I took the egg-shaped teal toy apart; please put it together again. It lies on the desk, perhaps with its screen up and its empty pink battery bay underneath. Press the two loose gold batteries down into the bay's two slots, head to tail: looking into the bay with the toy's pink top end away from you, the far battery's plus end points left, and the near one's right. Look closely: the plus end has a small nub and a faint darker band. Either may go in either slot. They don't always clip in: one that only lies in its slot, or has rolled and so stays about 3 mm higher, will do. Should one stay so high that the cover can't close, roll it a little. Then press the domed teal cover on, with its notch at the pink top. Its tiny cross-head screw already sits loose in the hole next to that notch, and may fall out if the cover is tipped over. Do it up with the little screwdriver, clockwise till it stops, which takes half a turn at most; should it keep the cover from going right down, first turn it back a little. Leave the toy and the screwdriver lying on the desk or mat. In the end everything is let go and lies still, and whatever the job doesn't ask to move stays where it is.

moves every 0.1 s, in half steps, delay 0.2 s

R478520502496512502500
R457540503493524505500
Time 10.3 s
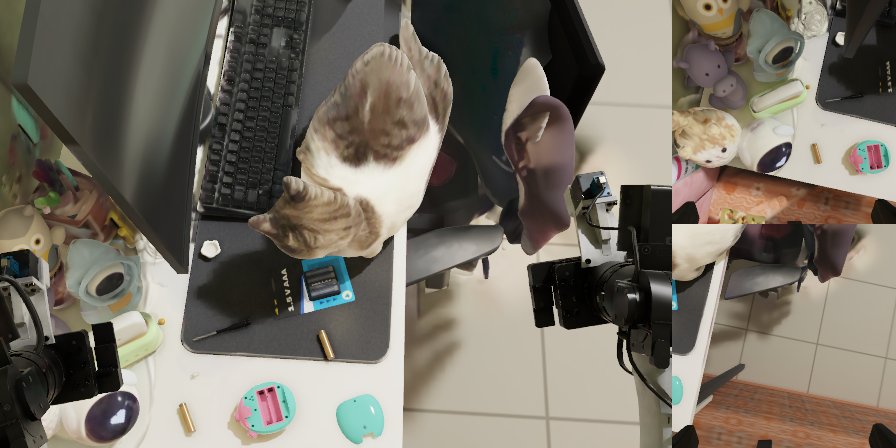C564 R571700332494589545599498515095 L433701312492587548598498519095

R453542501492526507500
R454540504493536508495
R457538508496544507495
R462536506496542507500
R458542506493544508500
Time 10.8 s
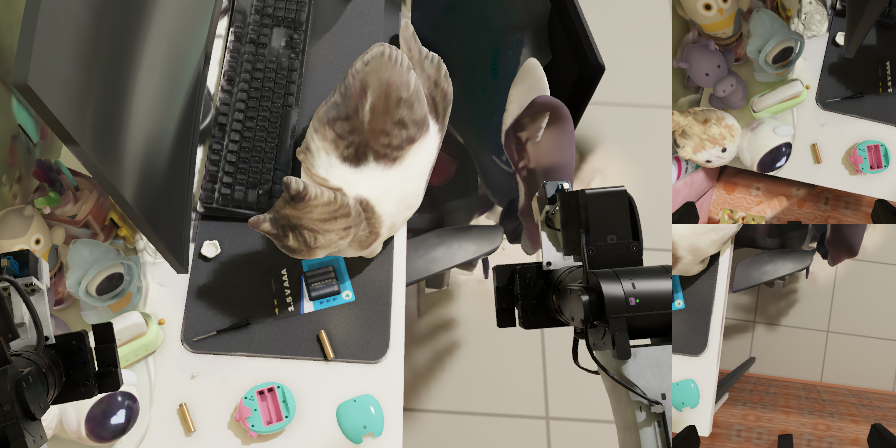C564 R562708332496592540600501506092 L433701312492587548598498519095

R456548509492548507500
R461544508493542505500
R457548508492542507494
R457550508492546507494
R462542506494540506500
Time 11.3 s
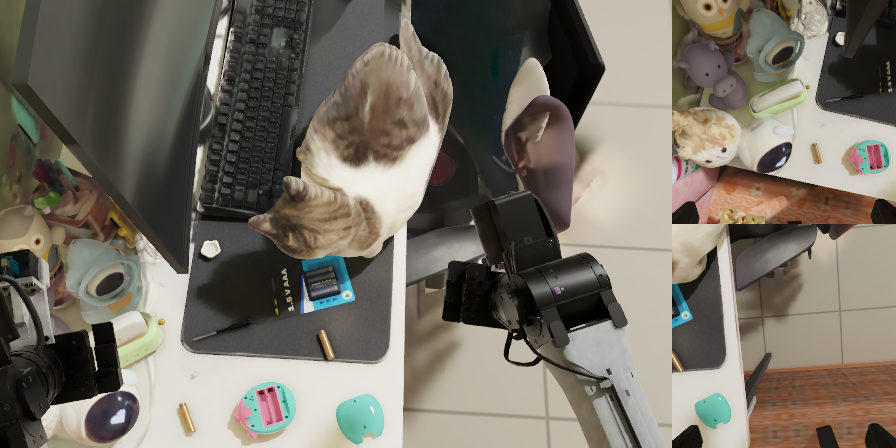C564 R552718333501594534599505485089 L433701312492587548598498519095

R456548505492542507500
R453550506492544507500
R459544504493538505500
R455550502491540504494
R453552501491544504494
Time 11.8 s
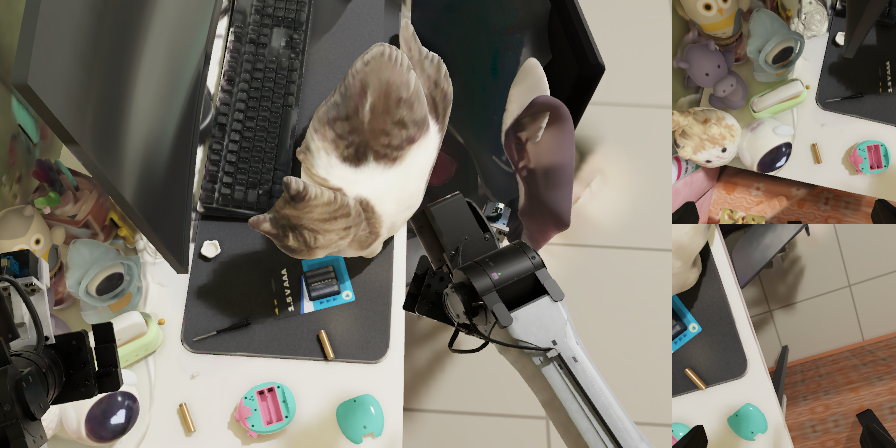C564 R540728334503596527592508462085 L433701312492587548598498519095

R461544501491538504500
R455548502491540504500
R452548503490542506500
R453542501491536504500
R448542503492538507494
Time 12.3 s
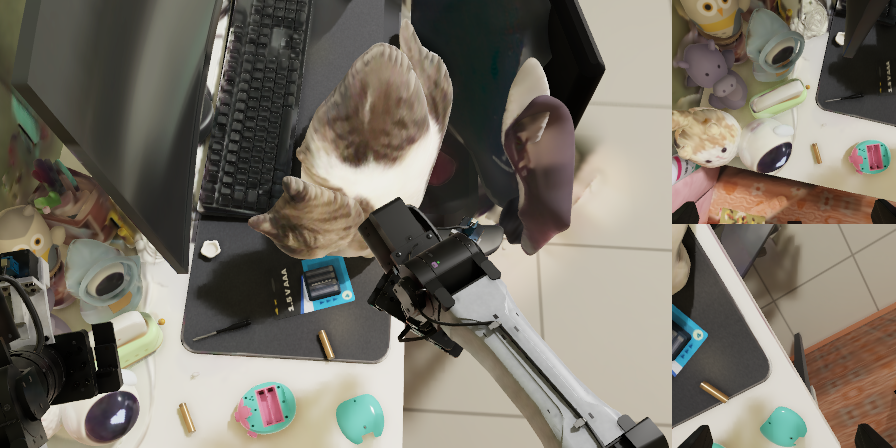C564 R531739334506598520581507442079 L433701312492587548598498519095

R442540504491540508494
R448532503492536509500
R443540502491538508500
R443544500489540507500
R449536501489534507500
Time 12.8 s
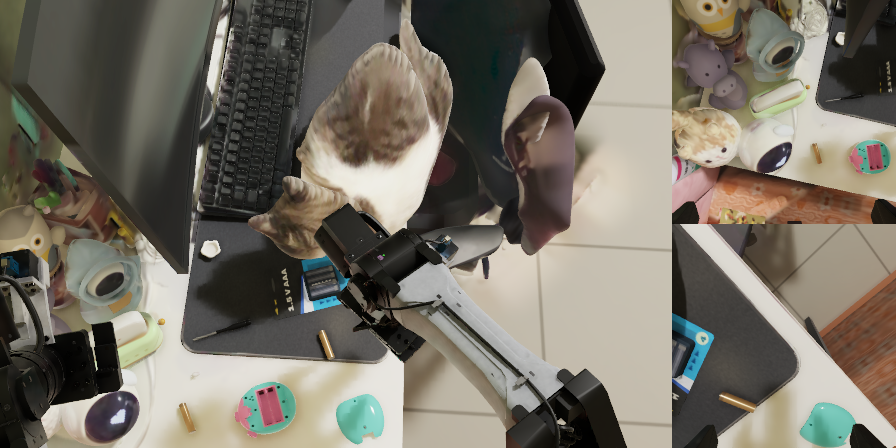C564 R521748335506599514569506428074 L433701312492587548598498519095

R445540499489536507494
R448538498489536507494
R448536498490534506500
R464524495491524504500
R472520493492522502500
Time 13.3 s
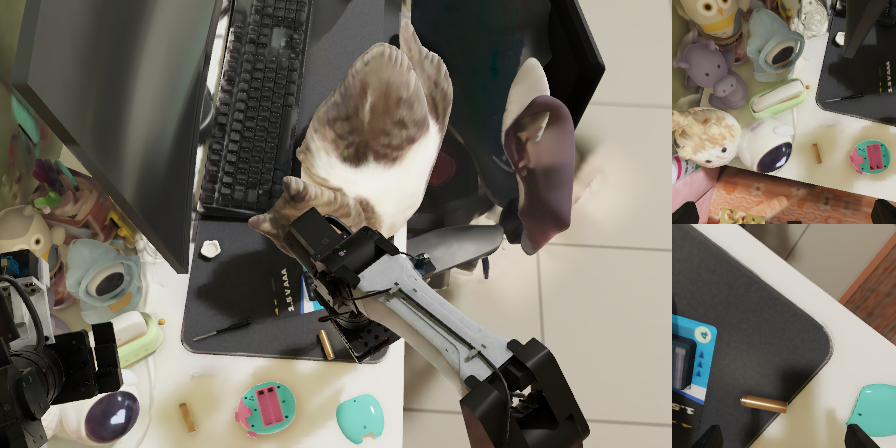C564 R511757336503600507552504415068 L433701312492587548598498519095

R476516493492520502500
R475516495492518502500
R476518493491514500500
R482516492491512500500
R483512493493510501500
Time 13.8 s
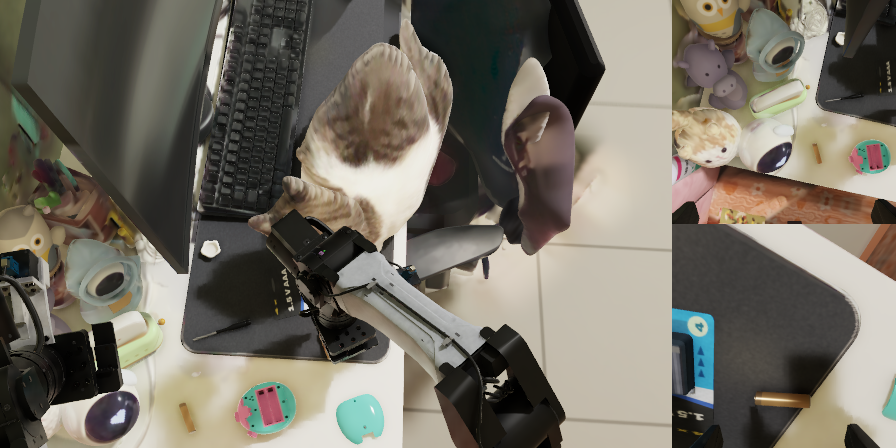C564 R505762336501600504541503409068 L433701312492587548598498519095

R486512492493510501500
R486512492492510498500
R486512492492510498500
R490508490493506496500
R497504489493504496500
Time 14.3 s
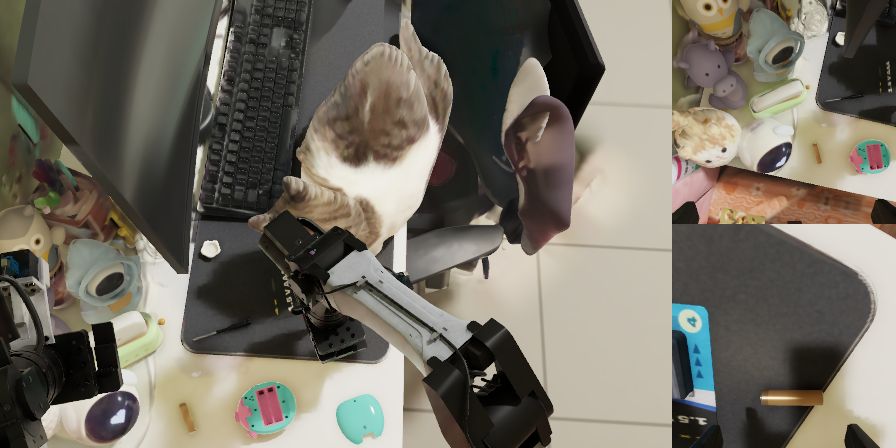C564 R502764337499600502535502406068 L433701312492587548598498519095

R500502488495502497500
R501502489495502497500
R501502489495500497500
R504502489494500494500
R504502489494500494500
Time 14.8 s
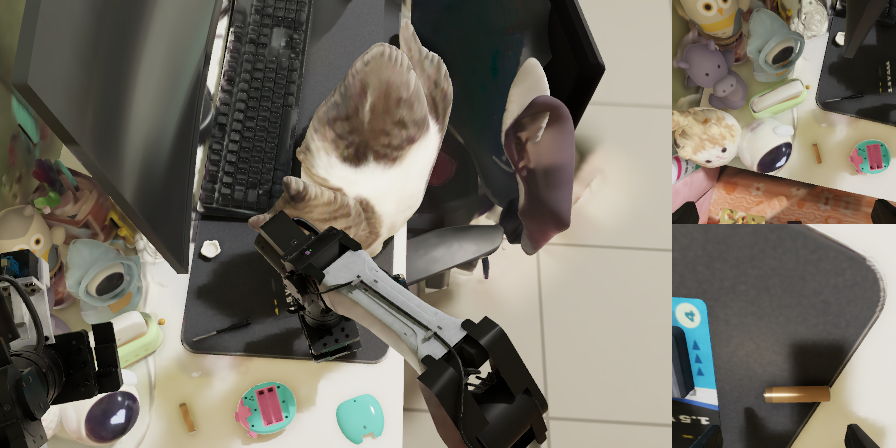C564 R500765337498600502533503406068 L433701312492587548598498519095

R504502489496500495500
R505500491
R505500496
R504500498
hold
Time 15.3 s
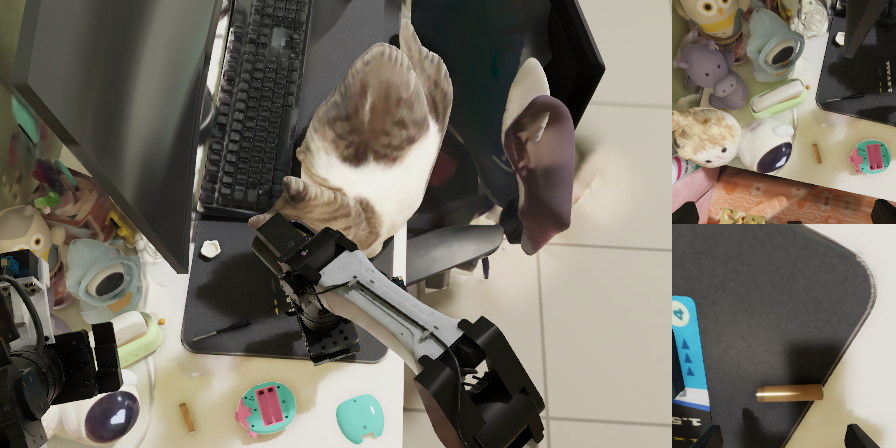C564 R500765335500600500533500406068 L433701312492587548598498519095

hold
hold
R500514500500498500493
R500526500500496500493
R501534498
R501532498
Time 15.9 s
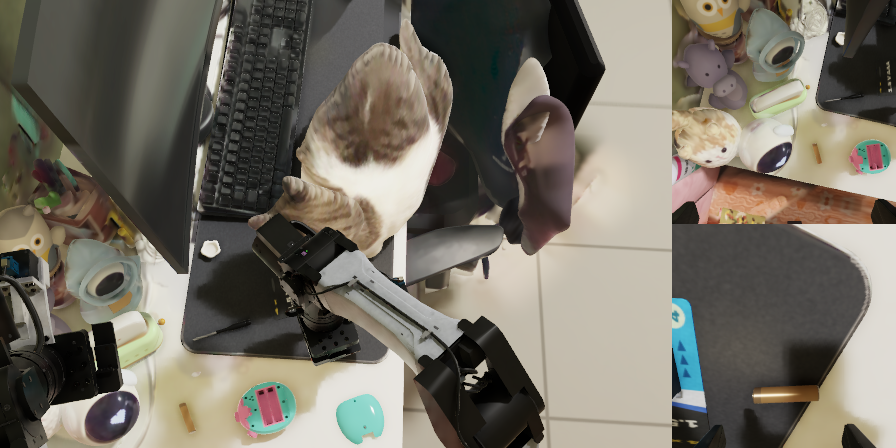C564 R500765335500600500533500406063 L433701312492587548598498519095

R498530499
R497528501502494501500
R498528499502492501500
R498530499500492500500
R498530499500492500500
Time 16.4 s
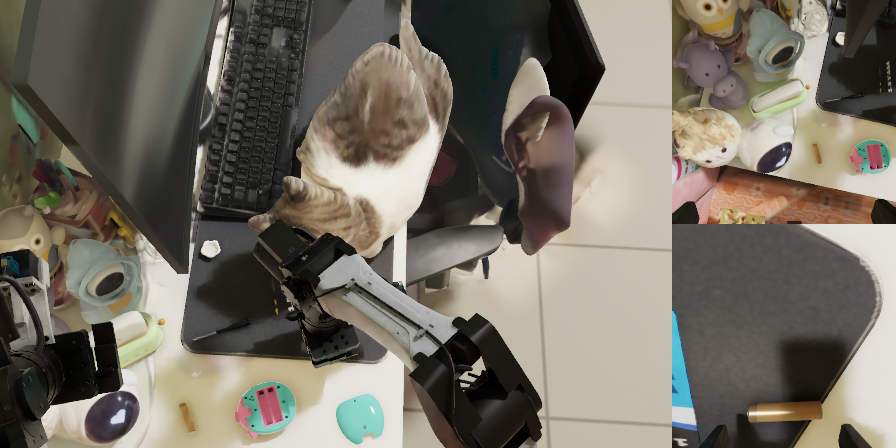C564 R501769335501600499533499406062 L433701312492587548598498519095

R497528501502492501500
R498524499500494500500
R498516499
R498512499
R498510499
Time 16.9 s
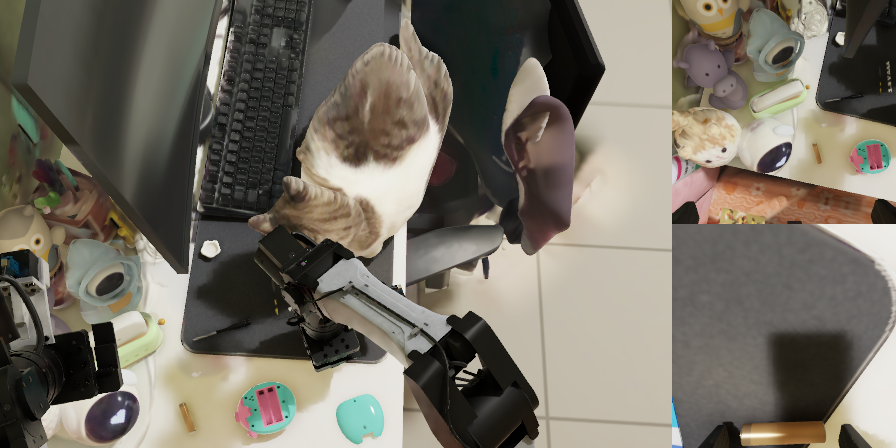C564 R501773335501600499535499406062 L433701312492587548598498519095

R498508499
R498508499
R500508500
R501508498
R500506500
